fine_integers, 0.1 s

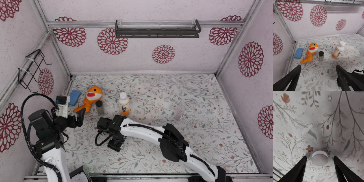R 199 159 20, 4 7 -100, 92 -40 1, 66. L 273 348 259, 91 -22 -35, -24 -97 1, 85. Camera -130 59 878, 64 0 -77, -1 -100 0
19896,15919,2032,-25931,-17075,-1021,6555,27316,34814,25912,24510,-2897,17047,8493

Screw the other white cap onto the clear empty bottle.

19747,15680,1625,-25959,-17044,-871,6540,27316,34811,25911,24510,-2899,17046,8496
